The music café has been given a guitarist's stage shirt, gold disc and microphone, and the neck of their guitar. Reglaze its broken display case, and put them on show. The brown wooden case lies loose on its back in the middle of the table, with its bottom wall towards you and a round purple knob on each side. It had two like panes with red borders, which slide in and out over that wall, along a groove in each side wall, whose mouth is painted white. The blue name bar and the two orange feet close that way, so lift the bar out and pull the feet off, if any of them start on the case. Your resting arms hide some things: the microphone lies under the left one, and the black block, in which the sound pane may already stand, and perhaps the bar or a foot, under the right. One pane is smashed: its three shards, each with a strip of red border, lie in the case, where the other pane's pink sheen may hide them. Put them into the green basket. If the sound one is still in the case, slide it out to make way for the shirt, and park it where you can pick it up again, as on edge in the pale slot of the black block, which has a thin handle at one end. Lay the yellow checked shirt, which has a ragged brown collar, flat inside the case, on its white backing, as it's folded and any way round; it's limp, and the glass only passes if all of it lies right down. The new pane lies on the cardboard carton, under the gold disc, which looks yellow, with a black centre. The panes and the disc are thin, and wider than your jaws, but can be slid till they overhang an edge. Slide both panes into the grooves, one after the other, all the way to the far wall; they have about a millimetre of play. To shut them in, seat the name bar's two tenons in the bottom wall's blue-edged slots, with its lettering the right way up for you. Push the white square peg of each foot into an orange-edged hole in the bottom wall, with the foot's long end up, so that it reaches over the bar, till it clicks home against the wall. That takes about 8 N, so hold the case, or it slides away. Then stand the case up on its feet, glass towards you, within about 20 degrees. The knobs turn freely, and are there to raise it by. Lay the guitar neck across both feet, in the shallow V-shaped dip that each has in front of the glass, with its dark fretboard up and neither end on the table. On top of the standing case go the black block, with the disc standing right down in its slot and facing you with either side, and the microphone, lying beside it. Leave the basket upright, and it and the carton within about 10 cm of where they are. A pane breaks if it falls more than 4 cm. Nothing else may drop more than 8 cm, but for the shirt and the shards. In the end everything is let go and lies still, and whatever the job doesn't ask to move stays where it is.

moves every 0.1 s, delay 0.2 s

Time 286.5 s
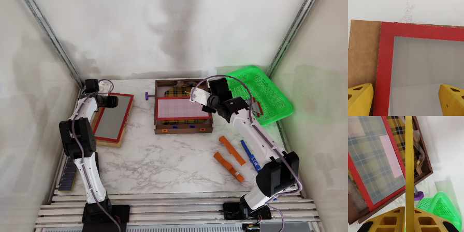C559 R535688384479570568532440573004 L410734415509582557599496490060

R532504474484507501498 L525505485494502499500
R531505472483507502498 L525505485494502499500
R532505470483508502498 L525505484494501499500
R538505469481510503498 L526505484494501499500
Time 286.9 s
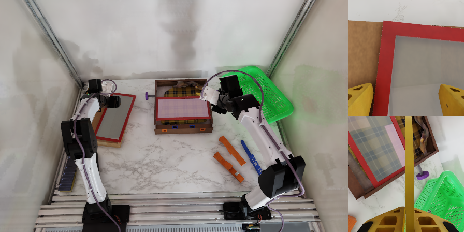C559 R546688381485577562540447575004 L413734415509582557599496490060

R530504471484508502498 L524505484494502499500
R529504469484508503498 L524505483493502499500
R529506467483508503498 L523506482493502499500
R535506465482510504498 L523506481492502499500
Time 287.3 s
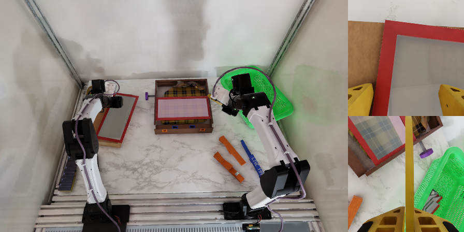C559 R559688376492583555549455575004 L417734414509582557599496490060

R528504470484508503498 L521506481492502499500
R526505468484508504498 L519506480491502499500
R527505467484509505498 L516505479490502499500
R532505465483511505498 L514505477490502498500
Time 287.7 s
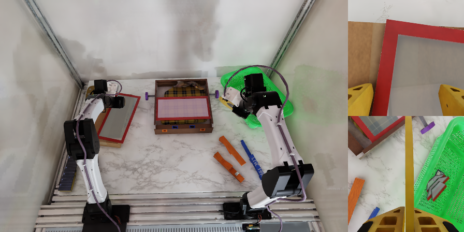C559 R570689372497587549557462573004 L419734414509582557599496489060

R524504469486509504498 L514505478490502498500
R522504468486508505498 L513496478490502498500
R523507466485509505498 L512487478490502498500
R530507463484511506498 L511479478490502498500
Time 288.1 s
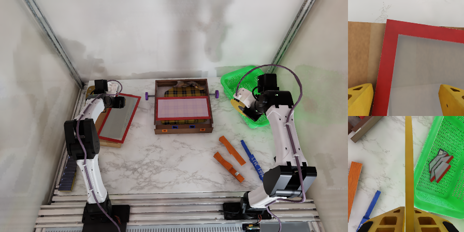C559 R581689368501591543566467568004 L419734414509582557599496489060

R522505468486508505498 L511479480491502499500
R518505468486508505498 L509465487495502499500
R518507466485508506498 L509450494500502499500
R524509463484510506498 L508436500503502499500
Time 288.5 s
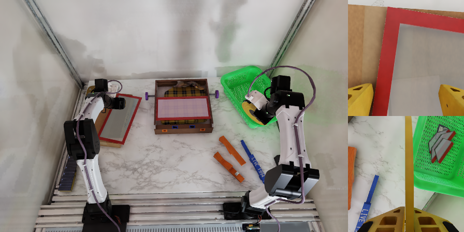C559 R592690362505593537574472561004 L420734410510586550599495489060

R521508466485509506498 L507441500504502499500
R519510465485508507498 L506453497503501499500
R519512463484508507498 L507468493
R525514459483510508498 L507474492
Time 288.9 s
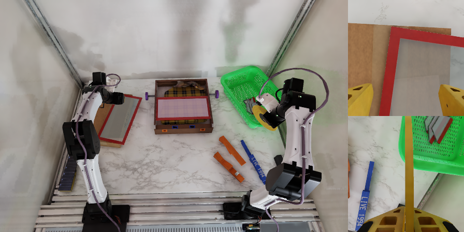C559 R602690357507595531582476553004 L420724412510586550599495489060

R515513465484507508498 L507472495503501499500
R513515464483507509498 L506471497504501499500
R513517462483507509498 L506471498504501499500
R519518457482510510498 L506473499504501499500
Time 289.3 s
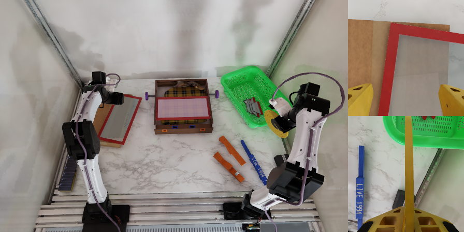C559 R612691350510596526588479542004 L421723410510587548599494489060

R513518463483508510498 L504478500504501500500
R510520461482507511498 L502488500
R511521459482507511498
R515522453481509512498 L500505500
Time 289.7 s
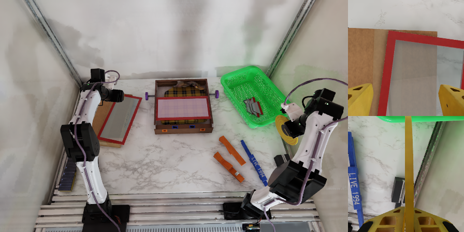C559 R622693342511597520593483532004 L422715410511585552599495488060

R509521459482507512498 L500506500
R505523460483507512498 L500505501
R503523462484506513498 L500505501
R504524461485507513498 L500505501
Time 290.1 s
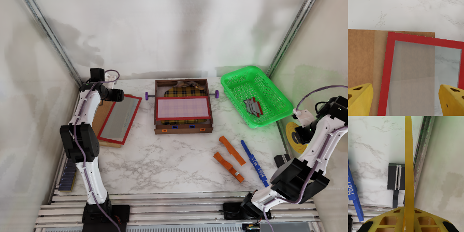C559 R630694335512598515596485522004 L422715410511585552599495488060

R502524463485506513498 L500505501
R493529473487503513498 L500505501
R488531481488500513498 L500504501
R486531485490499513498 L500504501
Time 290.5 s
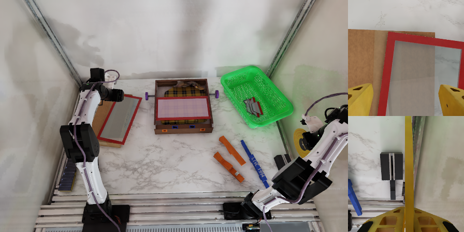C559 R636697328512599510598487513004 L422715410511585552599495488060

R488526488491499511498 L500504501
R489523488492499510498 L500504501
R488521488491499510498 L499504501
R487521487491499510498 L499504501
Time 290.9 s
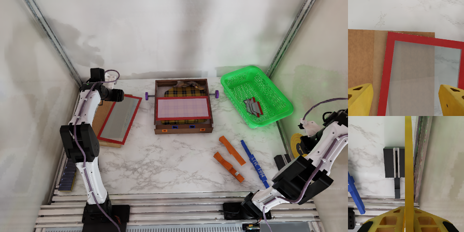C559 R635702326508599507599491513004 L422715410511585552599495488060

R487520487491499510498 L499504501
R486519487491499510498 L499504500
R487515487492499510498 L499504501
R487513487492499509498 L499504500
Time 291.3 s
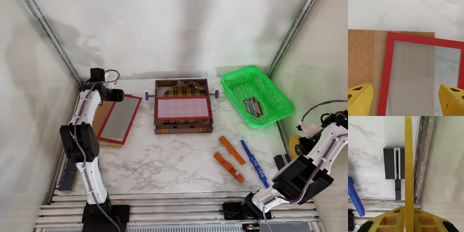C559 R635705326507600506599492513004 L422715410511585552599495488060

R487512487492499509498 L499503500
R486512487492499510498
R486511487492499510498
R487510488492499509498
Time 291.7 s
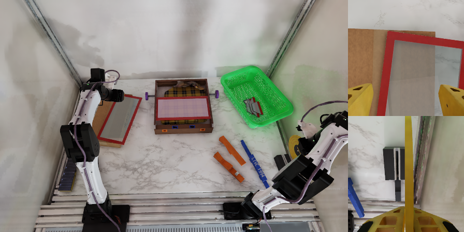C559 R635706326507600506599492513004 L422716410511585552599495488060

R488510488493499508498
R488507489494499508498
R489504490495499506498
R492501493497500504498
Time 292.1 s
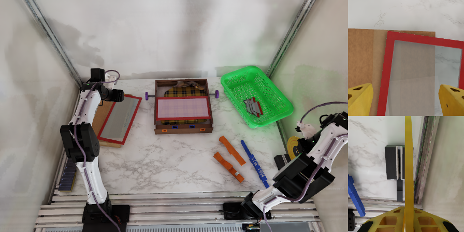C559 R634708325503600503599496514004 L422716410511585552599495488060

R495499496
R497499498
hold
hold
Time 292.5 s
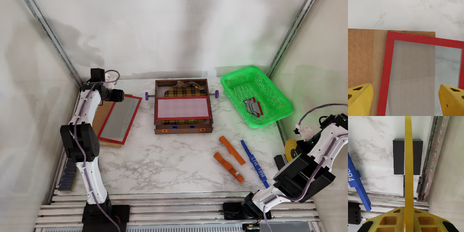C559 R632709323500600500599500514004 L422716410511585552599495488060

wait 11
R502502502
R503505503
R502507502
R502510501
R502509502
R504506504
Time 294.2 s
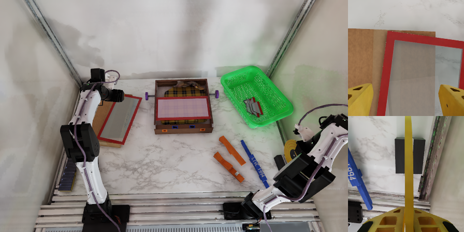C559 R631710322498600498599502514004 L422716410511585552599495488060

R505502505502500498498
R505502505
R505502505
R505502505
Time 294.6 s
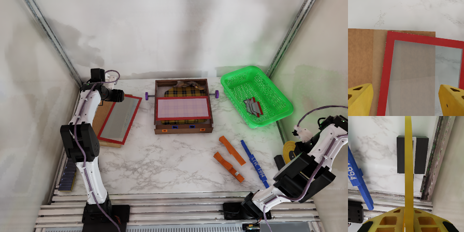C559 R631711322498600498599502514004 L422716410511585552599495488060

R504502504
R503502503
R501502502
hold
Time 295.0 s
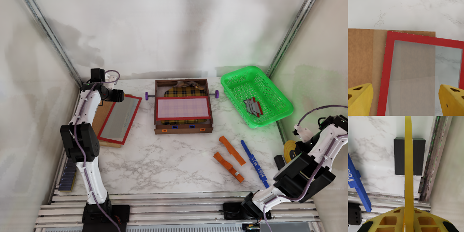C559 R632711323500600500599500514004 L422716410511585552599495488060

hold
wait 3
R501504501500500499498
R502507502
R502506503
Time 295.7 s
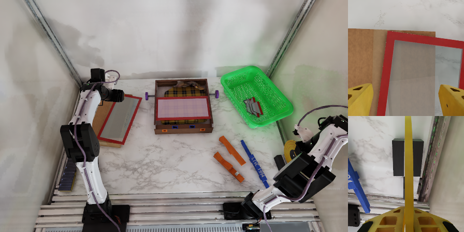C559 R632711323500600500599500514004 L422716410511585552599495488060

R502506502
R501507501
R500506500
R500505500
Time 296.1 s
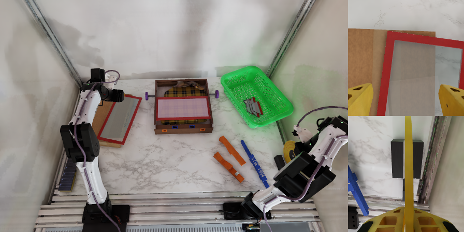C559 R632713323500600500599500514004 L422716410511585552599495488060

R499505499500500500498
R499504499
hold
hold
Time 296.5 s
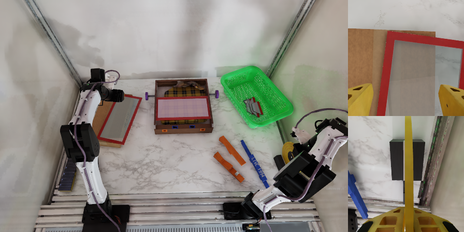C559 R632716323500600499599501514004 L422716410511585552599495488060

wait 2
R500502501 L495495487498498500500
R501504501501500499498 L490490474496495500500
R502506501 L486483462495493501500
R502504502 L486471466498493501500
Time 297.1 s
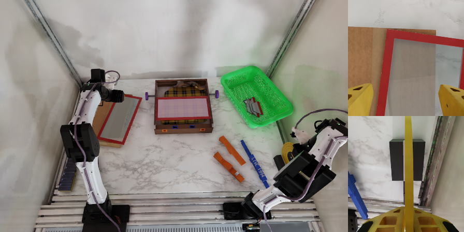C559 R632717323499600499599501514004 L422719408511587548599494488060

R501502502 L482461464499493502500
R500502501 L481462461498493502500
R499503499 L481469451495493502500
L484477457495494502500
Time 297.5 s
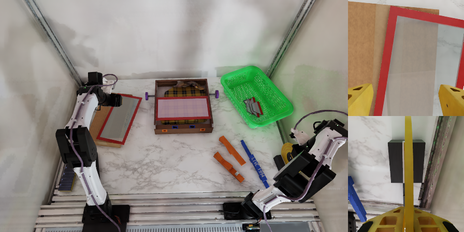C559 R632719323500600499599501514004 L420714399509588547600494492060

L486477455495495502500
R500496500 L486476454495495502500
R500496500 L485474448494495502500
R500496501 L486475456496496502500
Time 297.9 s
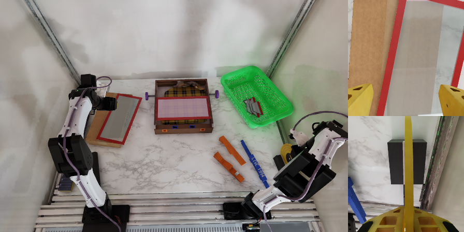C559 R632720323499600499599501514004 L416710388507590543600494496060

R500496501500500500517 L486475455496496502500
R500496500500500500517 L487478452495496502500
R500496500500500500513 L486478446494496502500
R500496500 L488479453495497502500
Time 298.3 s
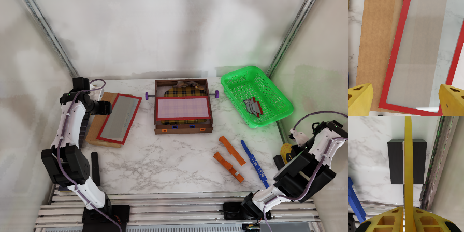C559 R632720323499600499599501514019 L413704378505591541600494501060

R500496500500500500517 L488478453496496503500
R500497500500500500517 L488479451496494503500
R500497500500500499509 L486479446496493504500
R499497500 L488481455497494503500
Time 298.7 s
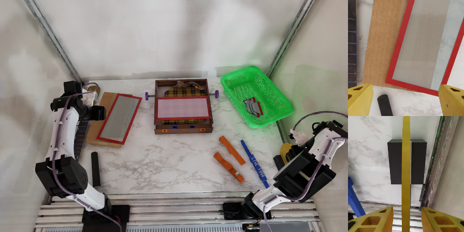C559 R632720323499600499599501514035 L410699367503592539600495505060

R497497497499500501500 L487479456499492504500
R494498494498500503500 L486480455500490504500
R492500492497500504500 L485480452500489503500
R489486491496500505500 L489483463500491503500
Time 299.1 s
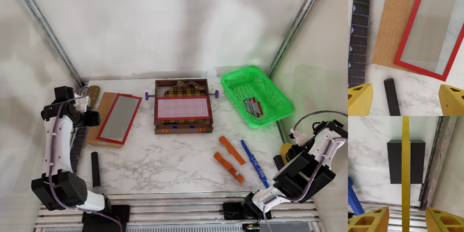C559 R632719323500600500599500514035 L406694357498592540599497512060

R488471491496500505500 L494489475499494502500
R488461491496500505500 L498497483497497501500
R489459495497499504500 L499500486497497500500
R489461498498499504500 L499499486497497501500
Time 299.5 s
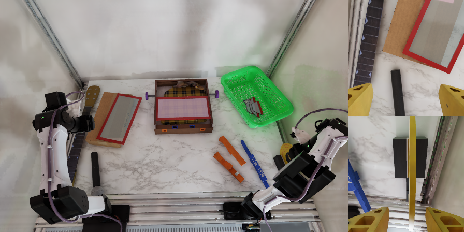C559 R631713322499600499599501514035 L403690351494590542599499517060

R491466501499499504500 L498498487498497501500
R487480514502495504500 L498497489
R481494527504491504500 L499496492
R477504534505488505500 L499497495
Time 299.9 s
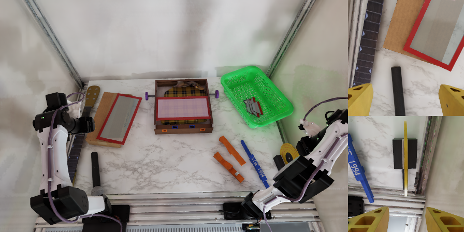C559 R632697323503600503599496515035 L403690349493591540598499519060

R475506538507487504500 L500499498
R475505539508487503500
R475504542509486502500
R484505534508490501500
